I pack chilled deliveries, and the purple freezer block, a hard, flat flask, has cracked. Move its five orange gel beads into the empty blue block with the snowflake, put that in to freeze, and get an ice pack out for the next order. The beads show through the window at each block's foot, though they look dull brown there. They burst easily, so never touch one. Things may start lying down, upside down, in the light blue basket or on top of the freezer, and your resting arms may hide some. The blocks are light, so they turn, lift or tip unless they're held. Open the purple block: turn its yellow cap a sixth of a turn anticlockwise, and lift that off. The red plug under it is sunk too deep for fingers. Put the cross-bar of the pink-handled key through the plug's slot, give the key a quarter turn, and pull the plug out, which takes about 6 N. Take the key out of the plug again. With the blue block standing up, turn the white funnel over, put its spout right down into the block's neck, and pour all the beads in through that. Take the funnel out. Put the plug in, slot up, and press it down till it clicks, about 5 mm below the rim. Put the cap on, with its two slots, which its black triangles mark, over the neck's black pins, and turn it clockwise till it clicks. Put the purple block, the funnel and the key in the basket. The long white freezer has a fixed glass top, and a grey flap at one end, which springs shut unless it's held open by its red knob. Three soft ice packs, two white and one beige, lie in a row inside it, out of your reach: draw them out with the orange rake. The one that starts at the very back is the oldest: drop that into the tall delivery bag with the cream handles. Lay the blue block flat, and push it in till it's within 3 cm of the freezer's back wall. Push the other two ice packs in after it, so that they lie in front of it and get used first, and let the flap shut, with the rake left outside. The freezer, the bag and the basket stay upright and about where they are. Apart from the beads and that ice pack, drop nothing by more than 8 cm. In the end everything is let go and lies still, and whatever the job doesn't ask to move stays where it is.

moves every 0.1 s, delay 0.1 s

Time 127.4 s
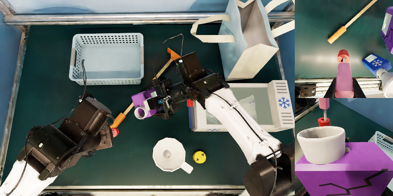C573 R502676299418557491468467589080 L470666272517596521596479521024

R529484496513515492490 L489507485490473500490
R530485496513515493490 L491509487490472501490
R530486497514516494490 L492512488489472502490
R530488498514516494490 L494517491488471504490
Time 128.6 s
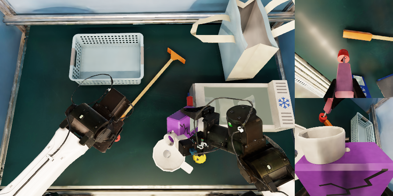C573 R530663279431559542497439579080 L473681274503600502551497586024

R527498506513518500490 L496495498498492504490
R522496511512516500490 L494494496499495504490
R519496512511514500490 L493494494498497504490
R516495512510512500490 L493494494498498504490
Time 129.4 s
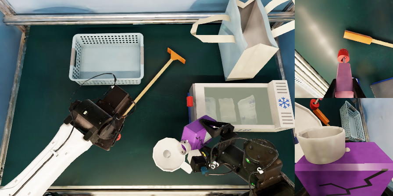C573 R540664273439550562511428568080 L473680274501600501542499591024

R509492514508509501490 L498499498
R510491514508510501490
R510491514508509501490
R508489514507508501490
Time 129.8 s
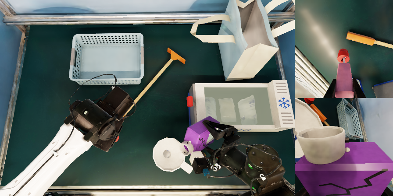C573 R543665272442547566515426565080 L472680273498600499542501591024

R505490515506506501490
R504491515505506500490
R504492515505506500490
R504492515505505500490
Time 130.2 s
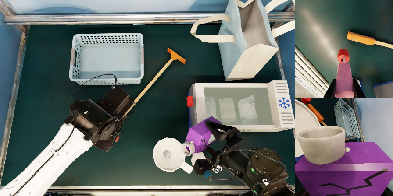C573 R543664272443545569517424563080 L472680273498600499542501591024

R503492513504504500490
R501493509503503500490
R501494505503502500490
R500494502
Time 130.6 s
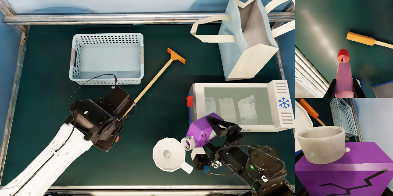C573 R544663276446544572519423561080 L472680273498600499542501591024

R499495500
R499497499
R499498498
R498499498
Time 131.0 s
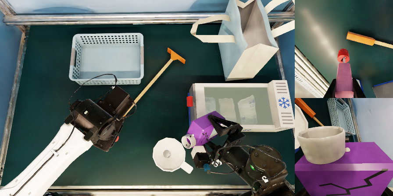C573 R545662276447542574520422559080 L472680273498600499542501591024

R498499498
R498499499
R499499499
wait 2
R499494497501498497490 L510504506502502498490
R498489494503498493490 L520508511503503497490
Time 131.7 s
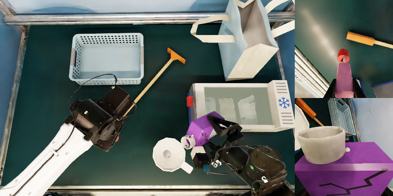C573 R544662276446542573519422559080 L472680273498600499542501591024

R496487494507498489490 L531515513503506497490
R497491495509499485490 L537520514502507498490
R502500499507501486490 L529516511502505498490
R504504501506503484490 L517517506501503499490
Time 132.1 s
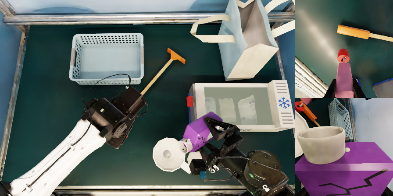C573 R541657274446541573511417554080 L481685276499600501548500588024

R503505502507503483490 L507518501500502500490
R499504500509503481490 L501518499
R499505501509503480490 L498522496498501502490
R501504502510504480490 L496518496497500502490
